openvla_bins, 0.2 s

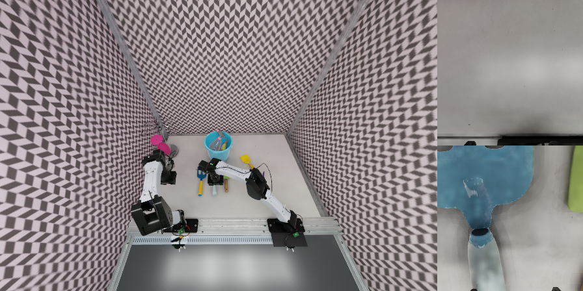R -13 269 887, 7 65 76, 100 -5 -6, 49. L -292 226 768, 2 65 76, 100 0 -2, 50. Camera 888, -2 -64 -77

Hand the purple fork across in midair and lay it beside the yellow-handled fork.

150 128 117 128 127 128 138 128 128 128 128 128 128 138
